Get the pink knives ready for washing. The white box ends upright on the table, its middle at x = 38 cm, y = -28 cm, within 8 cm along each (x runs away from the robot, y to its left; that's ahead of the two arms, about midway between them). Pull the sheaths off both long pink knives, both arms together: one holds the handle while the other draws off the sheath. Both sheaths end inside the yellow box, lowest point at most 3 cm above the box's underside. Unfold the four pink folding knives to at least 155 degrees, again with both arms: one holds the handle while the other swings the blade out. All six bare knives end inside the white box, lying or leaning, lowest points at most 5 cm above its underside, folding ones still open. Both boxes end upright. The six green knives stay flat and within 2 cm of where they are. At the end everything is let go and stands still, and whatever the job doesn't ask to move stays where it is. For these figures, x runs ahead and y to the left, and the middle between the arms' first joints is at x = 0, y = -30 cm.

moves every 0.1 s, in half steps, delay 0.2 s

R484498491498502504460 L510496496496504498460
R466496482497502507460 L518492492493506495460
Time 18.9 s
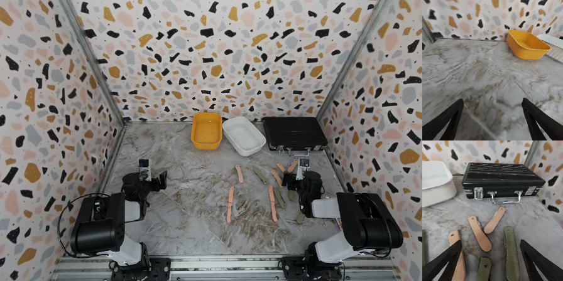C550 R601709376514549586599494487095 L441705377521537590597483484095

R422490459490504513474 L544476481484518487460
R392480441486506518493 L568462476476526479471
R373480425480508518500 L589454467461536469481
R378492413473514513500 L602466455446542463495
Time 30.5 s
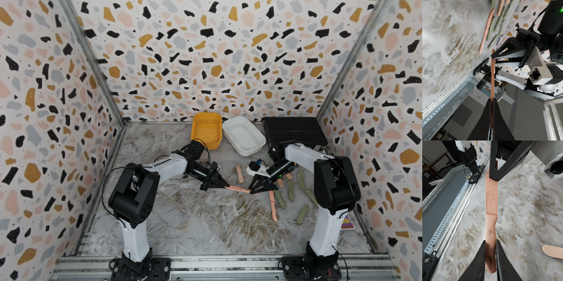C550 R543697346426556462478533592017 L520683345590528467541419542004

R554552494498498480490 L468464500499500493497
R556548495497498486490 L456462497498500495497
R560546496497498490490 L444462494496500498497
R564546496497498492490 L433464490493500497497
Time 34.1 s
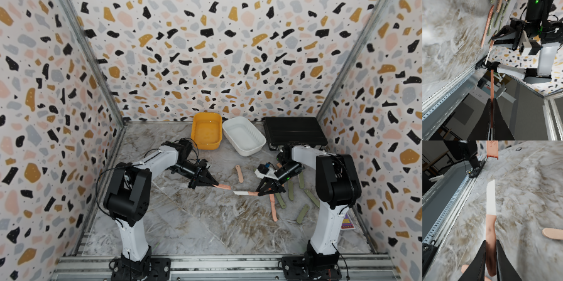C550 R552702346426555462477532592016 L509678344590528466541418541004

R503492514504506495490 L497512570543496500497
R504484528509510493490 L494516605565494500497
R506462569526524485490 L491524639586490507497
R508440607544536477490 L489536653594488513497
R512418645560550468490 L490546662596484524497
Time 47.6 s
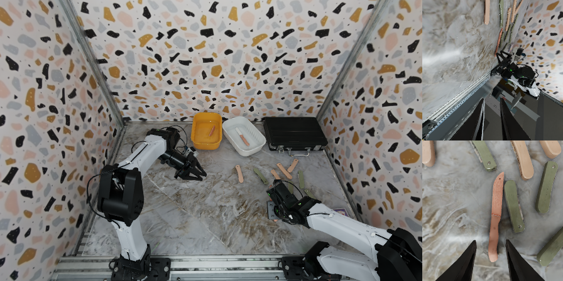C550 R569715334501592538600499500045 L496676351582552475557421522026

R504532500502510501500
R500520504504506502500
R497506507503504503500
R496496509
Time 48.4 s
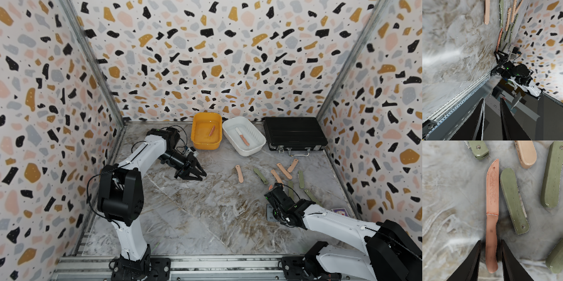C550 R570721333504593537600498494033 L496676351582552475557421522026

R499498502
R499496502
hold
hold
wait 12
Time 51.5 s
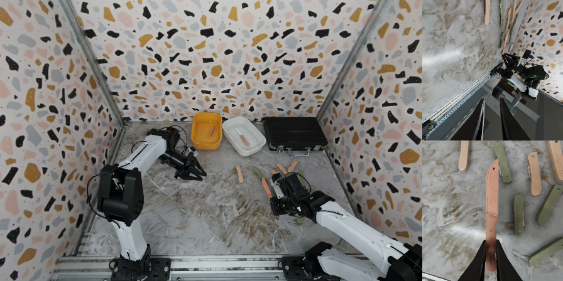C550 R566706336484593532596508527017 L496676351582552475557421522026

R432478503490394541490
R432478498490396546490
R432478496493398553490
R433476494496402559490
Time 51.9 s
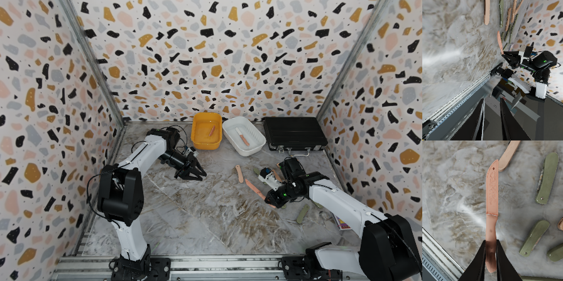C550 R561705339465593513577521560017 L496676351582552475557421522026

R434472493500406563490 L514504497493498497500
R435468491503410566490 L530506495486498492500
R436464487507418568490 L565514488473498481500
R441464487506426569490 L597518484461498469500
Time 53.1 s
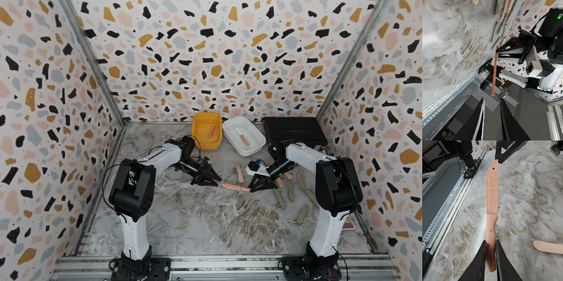C550 R544698348429561466478526594017 L511681349588533467545420539026

R492498482484500507490 L508490497498502495500
R495498487490500504490 L505492498
R497498490493500501490 L504494500
R499500493 L503496499
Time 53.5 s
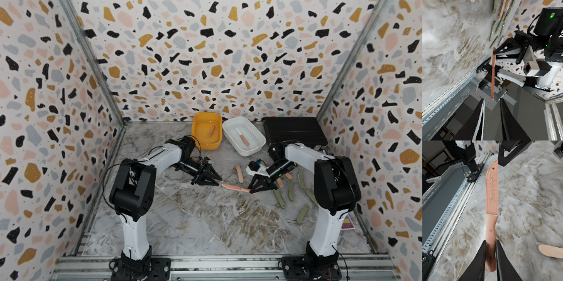C550 R543697347427558464477530593017 L511681349589531467543419541026

R500502496 L502496501
R499504497
R501504498
R501504498
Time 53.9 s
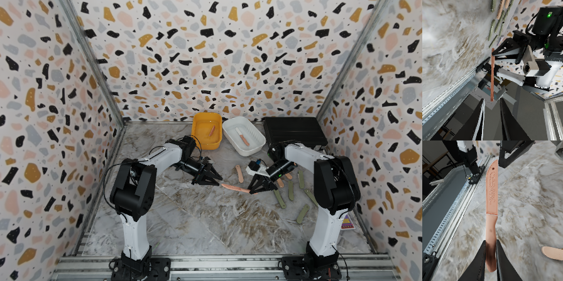C550 R543696346426556462477532592017 L512680349589530466543419541026

R503504499
R503504499
R503504499
hold
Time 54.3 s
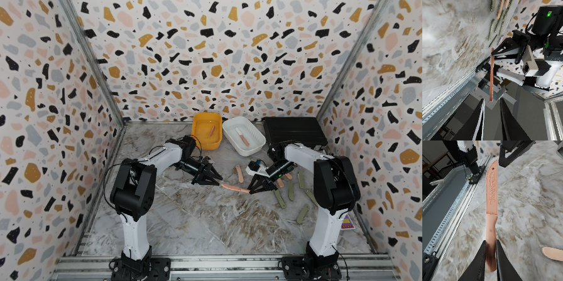C550 R543696346426556462477532592017 L512680349589530466543419541026

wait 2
L509506495
L517510490
L529516482500498500500
L538518476
L540508482504494500500
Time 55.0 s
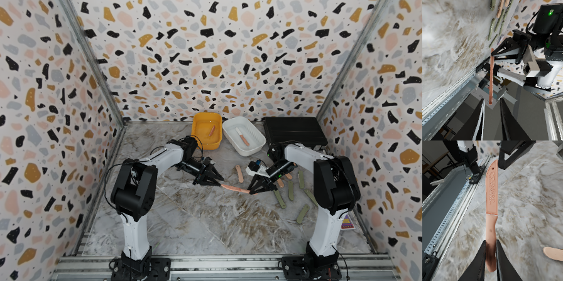C550 R543697346426556462477533592017 L514681348589530465543420541026

L540494492508494497500
L524488504510494497500
L511488511509494499500
L502490512509494499474
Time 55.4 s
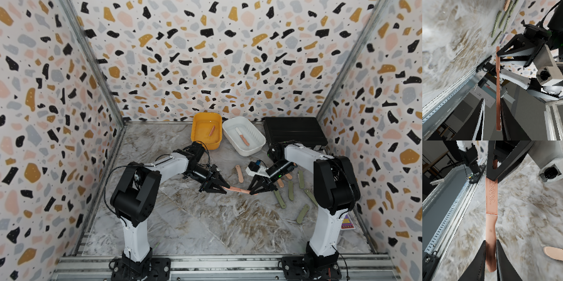C550 R543697345427556461477533592017 L520685343588530463544421543026

L499490508506494500474
L495492507506494500491
L494496504505494504500
L495496502505496504500
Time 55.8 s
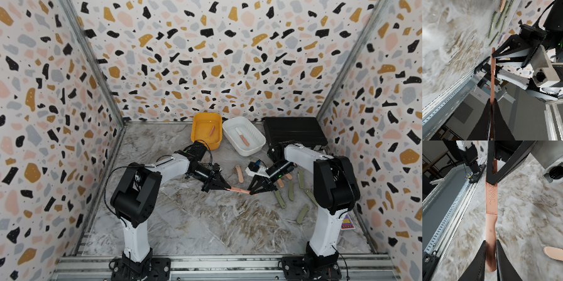C550 R543697345427556461477533592017 L521684344589528464542420542004

L497498501
hold
hold
R512510498499500493490 L495496502501498498497
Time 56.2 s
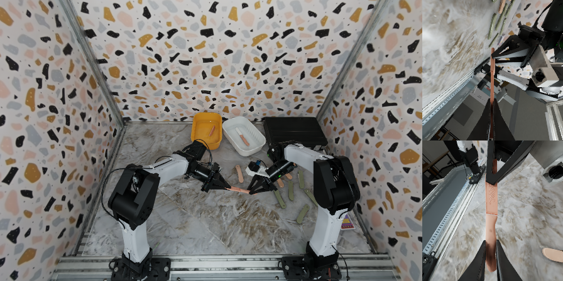C550 R543697346426555462476531592017 L521683344589530466543420542004

R520520499499500487490 L492490503
R529532497497500481490 L490484504500498496497
R539542499496500477490 L486476507498498495497
R545546497495500474490 L484472507497496492497
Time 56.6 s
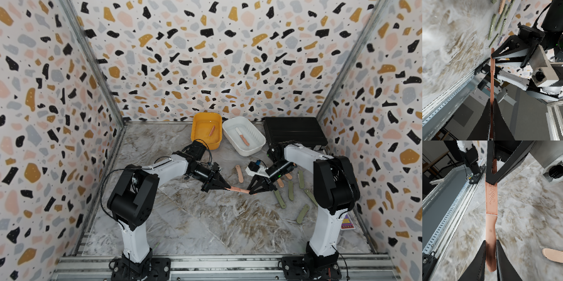C550 R542697346426555462476531592017 L521683344589530467543420541004

R551554497497500471490 L483468510497496492497
R555556499497500471490 L479466509497496492497
R557556497497500471490 L475464509497496490497
R561552499495500474490 L463460506499498493497
R564548498497500481490 L451458504499498493497
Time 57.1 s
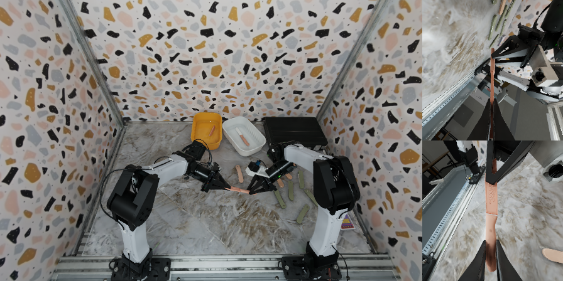C550 R542697346426555462476531592017 L521683344589531467543420541004

R567544499497500486490 L439458501498498495497
R574544500499498487490 L432460498495498496497
R579546498498498484490 L429462495490498498497
R586550496498496480490 L428466492487496501497
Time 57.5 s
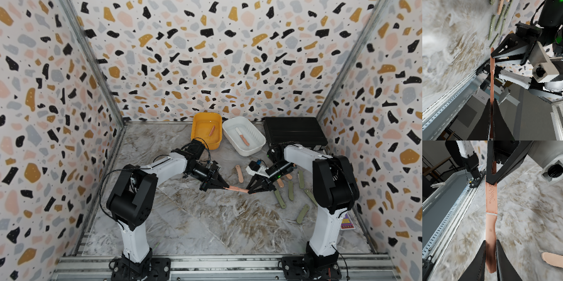C550 R541696346422550463475530592017 L519682344589532466544417536004

R589558493498496473490 L434474493482494501497
R590564491499494465490 L440480493477490504497
R590568491501492461490 L447484493472488504497
R587568492501492461490 L448484494472488506497
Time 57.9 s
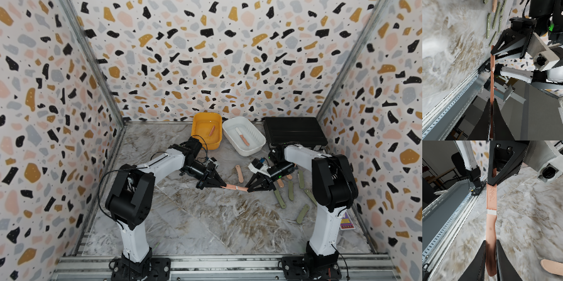C550 R540693347416541464475529592017 L516679344588533465543414528004

R585568492501492461490 L452486496474488507497
R543538485500490478490 L479488494485496500497
R506512481501488492490 L501492487491502496497
R492498488500492500490 L507494492496504494497
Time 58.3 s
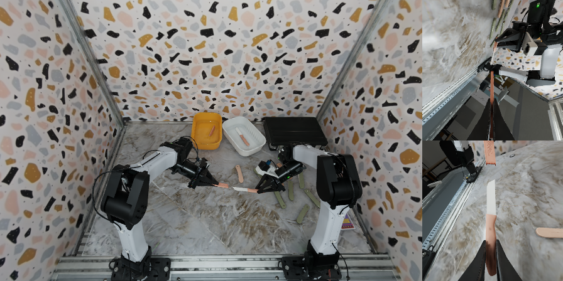C550 R552701349422553466481532593017 L509678345589533469543418538004

R489494495 L510494497500502494497
R491492501 L508494501
R494492504 L507496503
R494492504500504504490 L505498504
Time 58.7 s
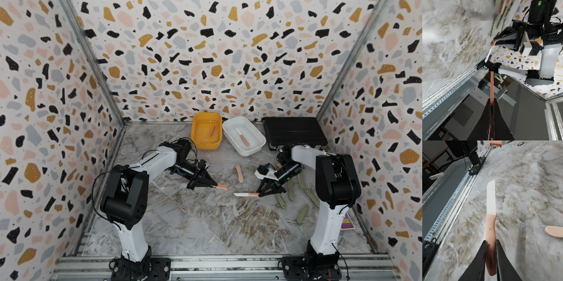C550 R553703346428557461476533592017 L508677343589532467544420541004

R494492504500504504490 L504500506
R496494505 L502502505
R496496505 L503502503
R498496504
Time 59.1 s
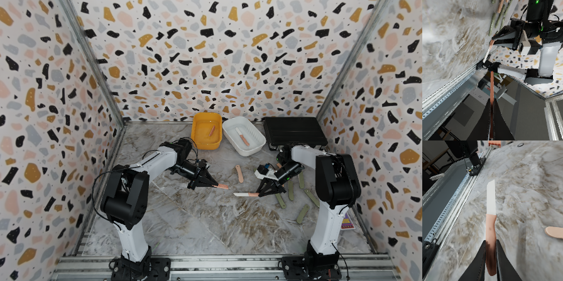C550 R553703346427556461476533591017 L509677343589530467542419541004

hold
hold
hold
hold
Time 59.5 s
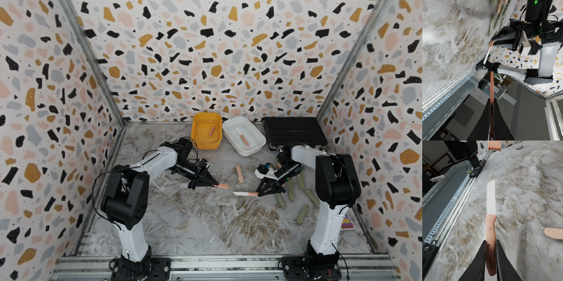C550 R553702346426555462477533592017 L509677344590530468542419540004

L498504516508500501497
L497508533517498500497
L494514573542496502497
L492524605564496502497
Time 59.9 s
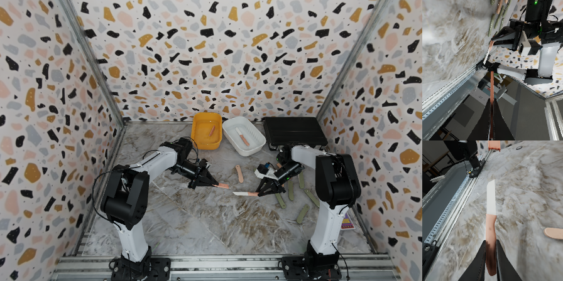C550 R552702346426555462477533592017 L509677344590530468542418540004

R499496519505504498490 L487534637584492511497
R498490536509510495490 L482538655595490515497
R496476583522522488490 L484540662602488524497
R494462625536534480490 L483538670604486532497
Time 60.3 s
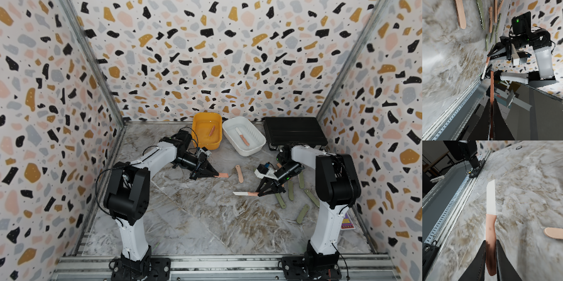C550 R552702346426556462478534592017 L509678357590537478541410517004

R494450662545546473490 L480538677603482540497
R496446680549554470490 L476536687601478548497
R496454690540562466490 L472536696597472554497
R495462697531570465490 L472534702594468562497
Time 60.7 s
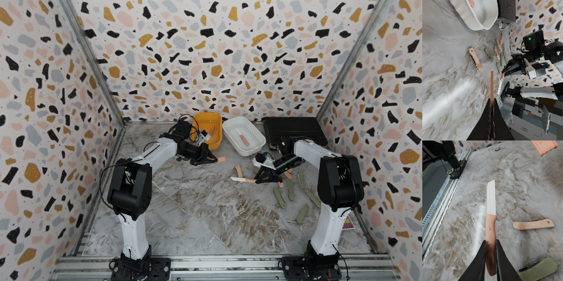C550 R552698362427565482496522597017 L509683378585552503552417479004

R497474704523582466490 L471530709588466566497
R499492709513592469490 L471528709582464568497
R502518706504600474490 L469524708574464567497
R505524705502606479490 L461522702566462566497
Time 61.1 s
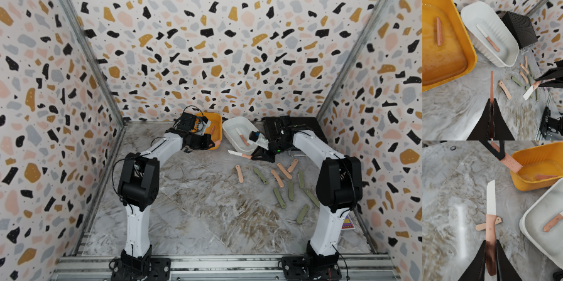C550 R550691388438577513529507596017 L507690405567565536574446459004

R508520691504604484490 L459516675553466556497
R510510681508602490490 L459512643543470548497
R512500639511580494490 L462508599528476537497
R516498599510562496490 L467508571519482532497
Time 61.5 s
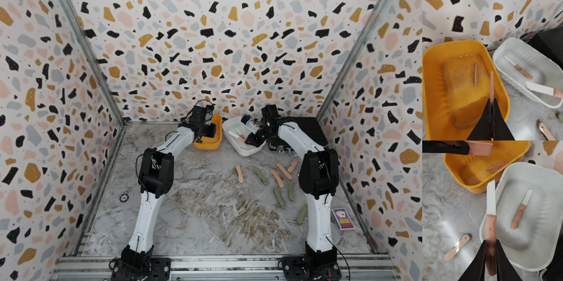C550 R548696415458584534568505573017 L506694434543565563589480459004

R517498554508540497490 L473508541512486522497
R511494537510524496490 L478510523508490518497
R505492530510514496490 L480512511504492512497
R501492529512508496490 L485508511504494510497
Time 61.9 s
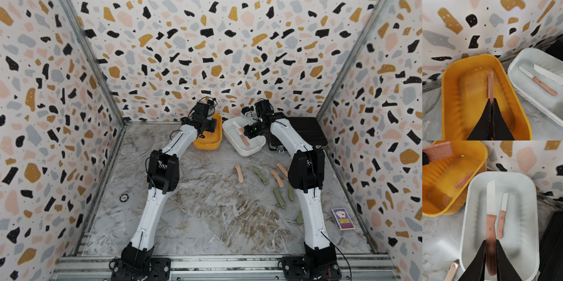C550 R549697426471585544586503551017 L504694444533562571593493463004

R499490530512506496490 L488506514505494509497
R497490529514504497490 L488506514505494509497
R496492526514504497490 L490504513506494507497
R495492522512502498490 L493504508503496503497
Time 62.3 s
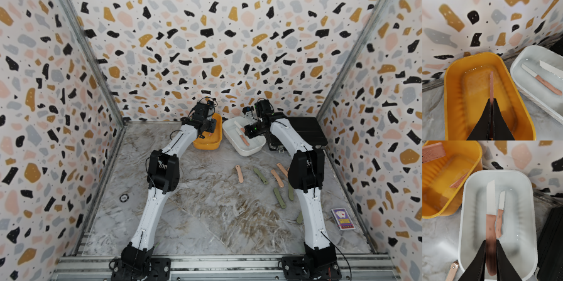C550 R550697427473586544588502548017 L503695444531563571593495464004

R498496514507500499490 L496500505
R501500509
R500500504
R501496503
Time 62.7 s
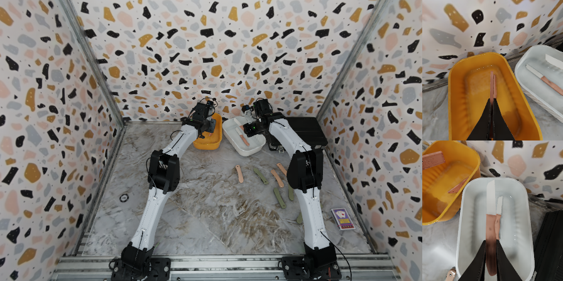C550 R549696429475584549588499547017 L501695445527563572594498466004

R502494501
R500494500
R502494501
R502494501 L501504498
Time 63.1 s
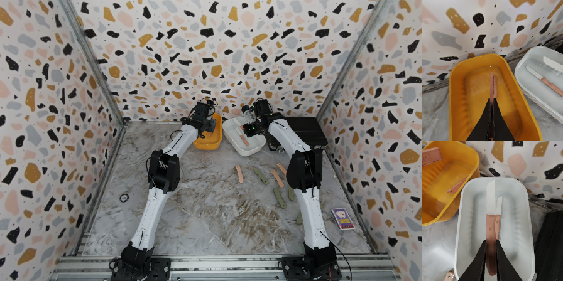C550 R549697430475584549588499547017 L501695445527562573594498466004

L501506498
hold
L501504498
hold
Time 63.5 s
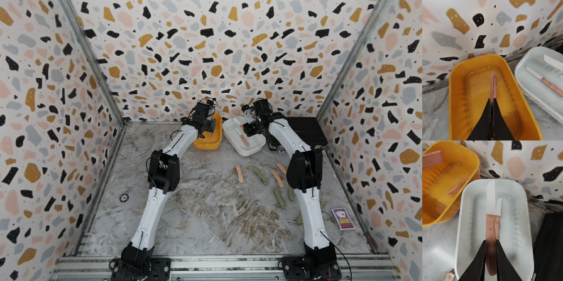C550 R549696430475583549588499547017 L501695445527562573594498466004

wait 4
R499502497
R500522496496502500490 L494510500499492502497
R502544496494502498490 L489522500497486501497
R503584497493502497490 L481552499496472500497
R505620498493504497490 L474570500496460500497
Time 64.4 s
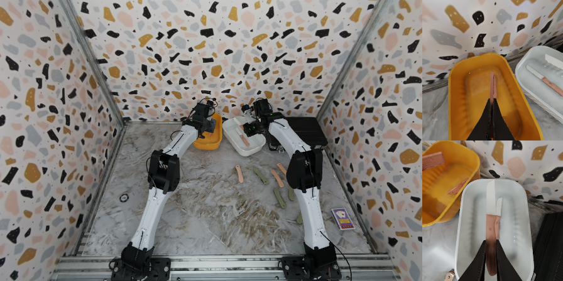C550 R549697430475583549588498548017 L501696445527563573594498467004

R504614500494504498490 L476582501497462501497
R502590505 L481580505502468501497
R501548513 L486558507504478500497
R501518513506502500490 L489534511507486499497
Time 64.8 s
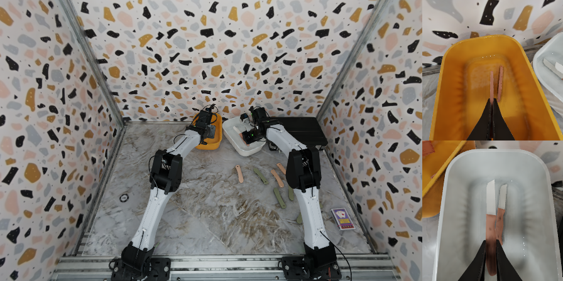C550 R550711428476586544588500548016 L499709443515567573598498481004

R502508512504502500490 L492506514510492497497
R502512505 L495492511507494499497
R503514503501504498514 L497492507504496500514
R503514503501504498512 L495492507504496500512
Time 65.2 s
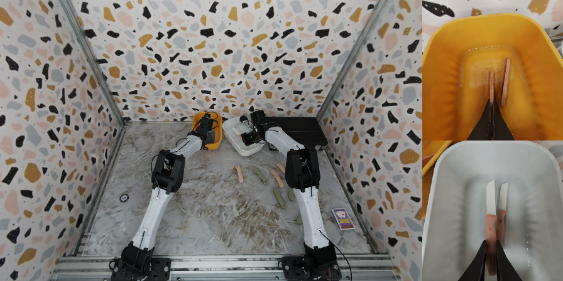C550 R549714429476585546588499548016 L498717444511567574599498487004

R504514502501504498511 L495492507504496500509
R503516497 L496492505
R502518494 L497496503
R502512494
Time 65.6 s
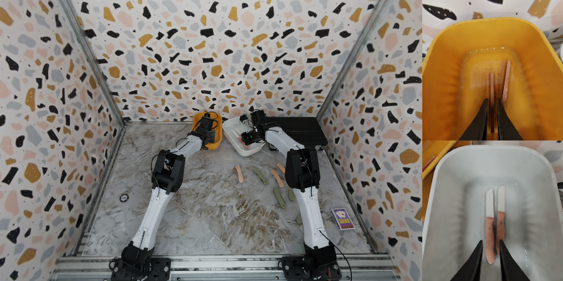C550 R550714430476585548588498547028 L497716444511565575599498488015

R499506497
hold
hold
hold
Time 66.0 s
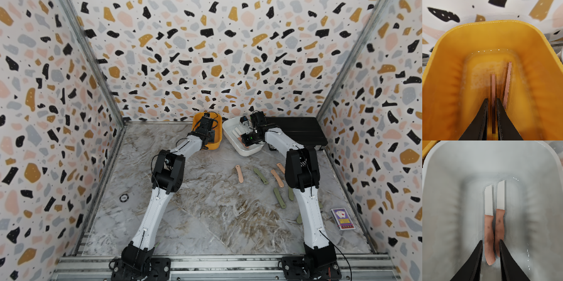C550 R550715430477585547589498546028 L497716445510565576599498489015

R498482499504498502508 L501480498498500499507
R498466499507498503508 L501460498498500499507
R501426492516486493505 L490414481500502500500
R503378486526474485500 L481368466502504501500
R510362480528454468500 L463346433506508502500
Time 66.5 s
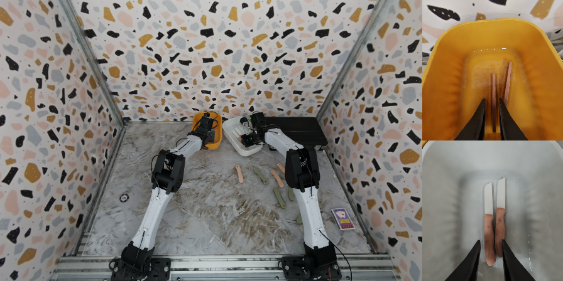C550 R550717429478586546589498546035 L497715444509566575599499489022

R513366473525440454500 L449324414513510501500
R517402464514430443500 L436338392516514502500
R519440454502424436500 L430358391522516500500
R521458448497420434500 L419384385519516501500
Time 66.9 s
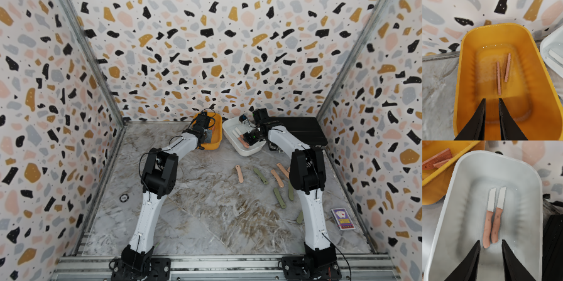C550 R552706427480585549577482562036 L491702431509568572599501487022

R523466444492416434500 L418396384519516501500
R524474441487414436500 L419402381516518502500
R526478441484412438500 L419410376514520502500
R524488441481412440500 L417434371505520504500
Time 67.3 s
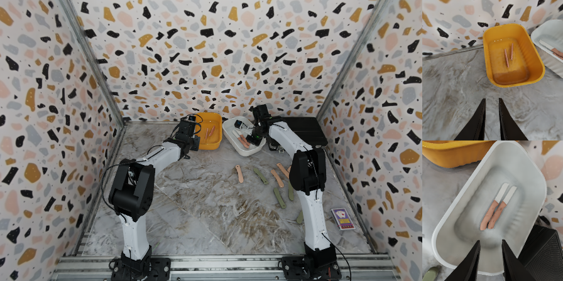C550 R556702422489590543541465584036 L477689410511566574598505482022

R526504437474410442500 L412460367496520505500
R526510437470412447500 L410498360481518505500
R526506437470414451500 L411528353468516504500
R523500443473430461500 L416546351460512499500
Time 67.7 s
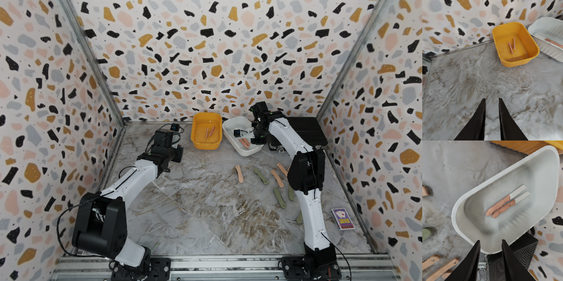C550 R559699417498594535495465594036 L462681389513564575597507477022

R519496449478444469500 L420554351457508495500
R511494463484464481500 L443544375462508493500
R508496471487476488500 L467532400469508492500
R505494478490486494500 L495516438481510492500
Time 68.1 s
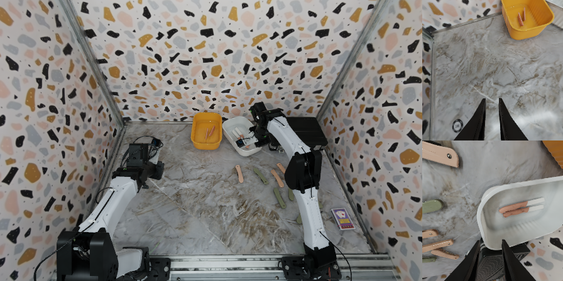C550 R562699413505596527461477589036 L445687369512576564597504478022

R503492482491490494500 L506508459488510493500
R503492482493494497500 L511500474494508493500
R503494482493494497500 L508494481498506495500
R502494484494496498500 L506492485500506496500
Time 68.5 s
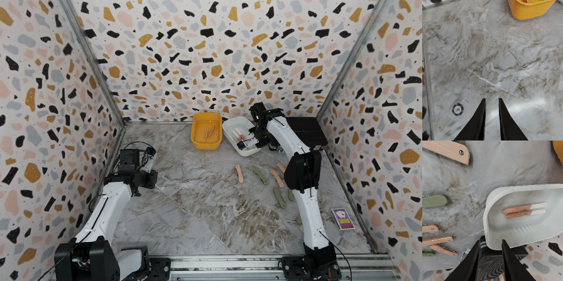C550 R562700412506597525455480587036 L441690361514582556597500476022

R500494489 L506492485500504496500
R500492496 L505492487
R499492497 L504496491
R500492500 L502500496
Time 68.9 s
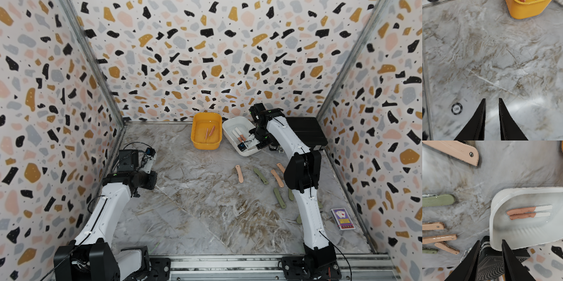C550 R562700410507597522453484587036 L442690360516582555597498475022

R499490502
R499492502
R499492502
R499492502
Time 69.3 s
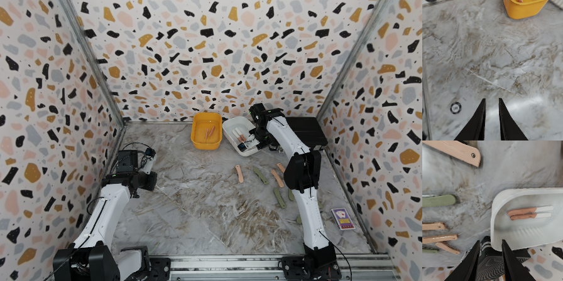C550 R562700409507597521453484587036 L442689359517582555596497474022

R499492502
R499492502
R499492502
R499492502
R499492502
R499492502
R499494502
R499496502
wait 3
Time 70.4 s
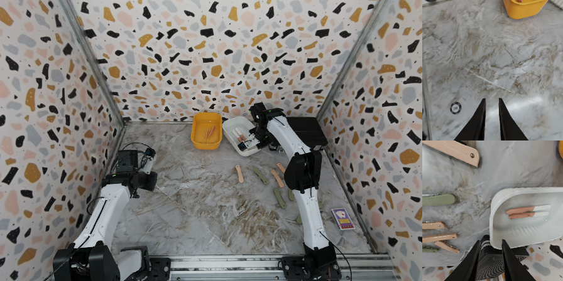C550 R562699410507597522453483587036 L442689359517582555596497474022

R497514501500502500500
R497528501498504499500
R498548506
R500564511
R504568512
R505566513
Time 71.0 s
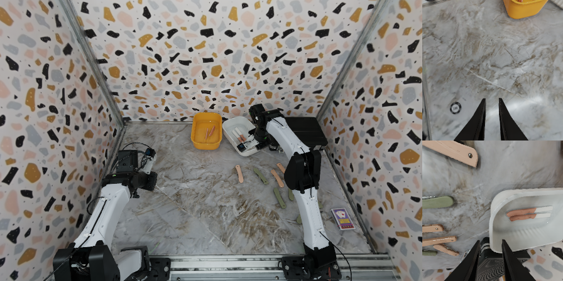C550 R562702410507597522453483587036 L442689359517582555596497474022

R504550510500502500488
R505538509498502499488
R507532505496502498493
R507524503
